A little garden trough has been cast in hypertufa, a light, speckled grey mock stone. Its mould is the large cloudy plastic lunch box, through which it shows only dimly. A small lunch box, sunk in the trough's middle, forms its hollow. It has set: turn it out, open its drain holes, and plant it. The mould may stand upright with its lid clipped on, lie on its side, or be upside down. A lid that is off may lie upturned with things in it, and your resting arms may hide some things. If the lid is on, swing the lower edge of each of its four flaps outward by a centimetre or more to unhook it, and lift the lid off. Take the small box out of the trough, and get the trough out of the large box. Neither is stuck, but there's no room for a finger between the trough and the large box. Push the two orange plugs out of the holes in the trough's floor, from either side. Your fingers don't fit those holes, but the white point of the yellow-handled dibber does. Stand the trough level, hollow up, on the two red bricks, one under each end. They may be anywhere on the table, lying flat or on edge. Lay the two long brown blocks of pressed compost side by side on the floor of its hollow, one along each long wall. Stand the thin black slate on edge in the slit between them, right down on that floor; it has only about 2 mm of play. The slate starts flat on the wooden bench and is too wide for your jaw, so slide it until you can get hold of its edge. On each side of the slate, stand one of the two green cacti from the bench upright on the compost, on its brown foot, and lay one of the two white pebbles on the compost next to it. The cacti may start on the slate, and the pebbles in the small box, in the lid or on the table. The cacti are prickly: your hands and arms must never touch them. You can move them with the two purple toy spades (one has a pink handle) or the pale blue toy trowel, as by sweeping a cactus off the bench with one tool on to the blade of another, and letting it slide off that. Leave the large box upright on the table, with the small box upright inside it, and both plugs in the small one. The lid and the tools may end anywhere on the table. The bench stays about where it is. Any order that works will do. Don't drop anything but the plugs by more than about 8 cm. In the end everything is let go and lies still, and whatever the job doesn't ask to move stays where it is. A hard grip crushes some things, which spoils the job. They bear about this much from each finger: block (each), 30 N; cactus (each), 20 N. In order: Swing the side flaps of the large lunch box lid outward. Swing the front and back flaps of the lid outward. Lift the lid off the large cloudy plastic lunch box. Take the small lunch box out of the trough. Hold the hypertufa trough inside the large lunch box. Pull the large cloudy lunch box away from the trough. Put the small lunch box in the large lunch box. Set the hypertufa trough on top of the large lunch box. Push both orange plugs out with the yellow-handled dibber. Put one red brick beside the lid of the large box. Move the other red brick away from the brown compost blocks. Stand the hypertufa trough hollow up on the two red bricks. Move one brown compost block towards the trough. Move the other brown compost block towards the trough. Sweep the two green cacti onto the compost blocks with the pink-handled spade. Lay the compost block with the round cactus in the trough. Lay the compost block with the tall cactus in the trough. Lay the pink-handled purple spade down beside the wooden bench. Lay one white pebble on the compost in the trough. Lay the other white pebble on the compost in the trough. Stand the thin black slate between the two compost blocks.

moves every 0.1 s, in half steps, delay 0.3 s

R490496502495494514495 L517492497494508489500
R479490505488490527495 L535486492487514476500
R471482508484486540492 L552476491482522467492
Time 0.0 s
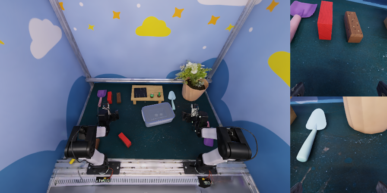C551 R594704376490547588600506508092 L441707375498551586598486510094

R465470514485484549494 L561466494482524461492
R462466511485482551492 L562474490478526460491
R458470507482480554494 L562484481473526458495
R455472504481478556492 L562486478472526457493
R455474501478478556494 L563480477472526457495
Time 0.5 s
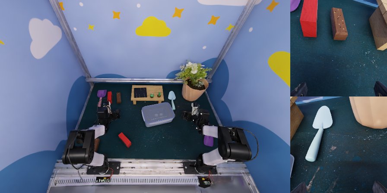C551 R590702377474552582595528513080 L450702374519556580595468500083

R455480501478478556492 L564476478475526457493
R455480499476478555494 L564474478476526455495
R455480499478478556492 L564478478476526455493
R455478499478478556494 L564484478473528456495
R455480499478478556492 L566490480473528456493
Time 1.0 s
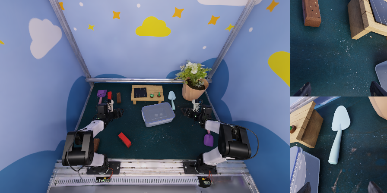C551 R584699379451549572581556517067 L461698371544560567584446493072

R455484499478478556494 L567494478473528456495
R456486497479480557495 L569494477473528456493
R458488498481480556500 L570494478475528454495
R460484501483480556500 L572492479476528455495
R462480505488480554500 L574492479477530454500
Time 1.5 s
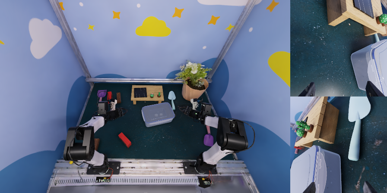C551 R577700379432542560560579513058 L470698369565556552569428492062

R462478508490478554500 L573488481480530454500
R461480507490478554500 L572486485483530454500
R455484507496480543500 L570484486483528454500
R446488507500482533500 L570482486483530454500
R456480503506486520500 L565480489484528455500
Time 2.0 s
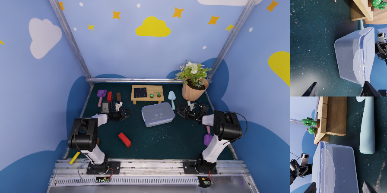C551 R572703379417526550531595503057 L482700365584545532548412498058

R473478502507490513500 L558480491487526458500
R490478502509494508500 L548480493490522464500
R494486497506494505500 L538482495495518473500
R496492496504494504500 L531484496499514480500
R496496493502494504500 L527490495500510486500
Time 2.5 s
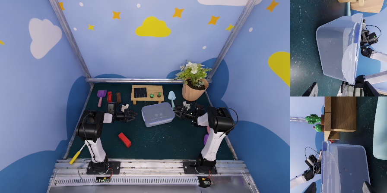C551 R565703380412515545519598503057 L492701363595527516526404504058

R497500494 L525496496500508489500
R497500497 L524502492498508490500
L522506491497508492500
L519508488497508494500
L514506488497506494500
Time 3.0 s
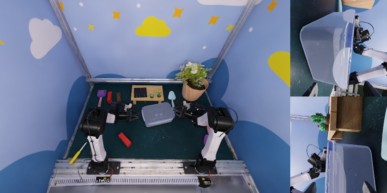C551 R565702380411513543517599505057 L497700364597520513519402503058

L508504488498506496500
L505506489497504497500
L505506489497506497500
L504508487496506499500
L505506489496506499500
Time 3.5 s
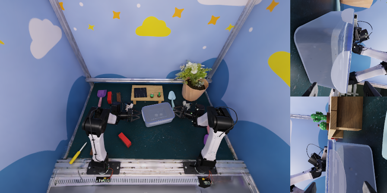C551 R564702380411513543516599505057 L499700364598518512518402503058

L503504491
L503504494
L500504497
hold
hold
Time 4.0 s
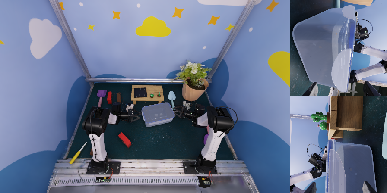C551 R564702380411513543516599505057 L499701363598517510517402504058

hold
hold
L500496503
L500496503
L500496503
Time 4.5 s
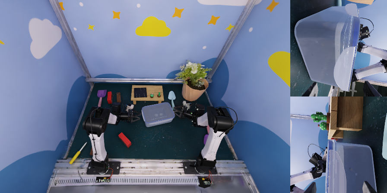C551 R565701380411512543516599505057 L499701362598517509517402505058

L500496503
L500496503
L500496503
L500496503
L500496503
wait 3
R494500500 L509498503
R490498502 L517498502
R487498502500502500495 L521500504501498499495
R484496502500500500495 L523502508503496500495
R486494500500500500495 L516506509501496501494
R487494502501500499494 L516510509499494501494
R487492502501500499495 L516510509499494501495
R487492502 L516510509
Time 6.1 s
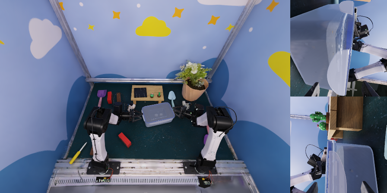C551 R563702380411513543517598504050 L503700362598516507516401503050

R490490502 L510508510
R494490503 L505508510
R497490503501502501495 L500508511499494501495
R497490503501500501495 L500508508499496501495
R496490502501500501494 L500508508499496501494
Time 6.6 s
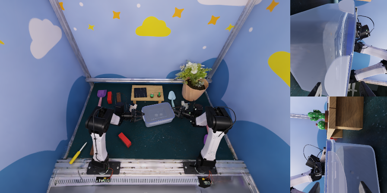C551 R561702380411514543517598504047 L505700362598516508516401504047

R496490502503500500494 L499510507499496501494
R497490500504500501494 L500510506499496501494
R499490501504500501494 L500506503499498501494
R501492501503500500494 L499502501501498501494
R500496500503500500494 L500500500500500500494
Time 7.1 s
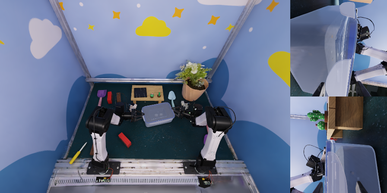C551 R561702380411514543517599503037 L505701363598517509516401505037

R501498499501500499494 L500500500500500500494
R501498499501500499494 L499502499500500500494
R501498499500500500494 L499502499499500501495
R501498499500500500495 L499502499499500501495
R501500499500500500495 L499502499500500500507
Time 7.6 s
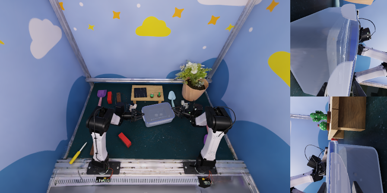C551 R561701381411513543517599505029 L505701364598517510516401504030

R501498499500500500507
hold
hold
hold
hold
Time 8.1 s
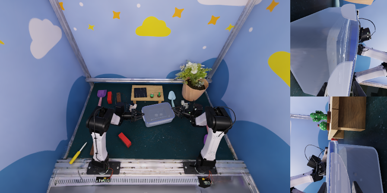C551 R561701381411513543517598505029 L505701364598517510516401504030

R500500500503500494500 L499502499497500506500
R500500500502500489500 L499500499496500513500
R503498500506500479500 L497502497494500521500
R503498503508500471500 L497500497491498530500
R503498506512500464500 L496500496488498539500
R502498507513498460500 L496500496486496544500
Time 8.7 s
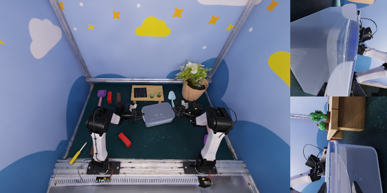C551 R561701380412517543521598505029 L505701364598520509520402504030

R502496507514498456500 L493500493486498547500
R500496506516496454500 L493500490485498549500
R497496503517496453500 L491500489483498550507
R494496503517494453500 L491500486483496553500
R493496502516494454500 L490500485483496550500
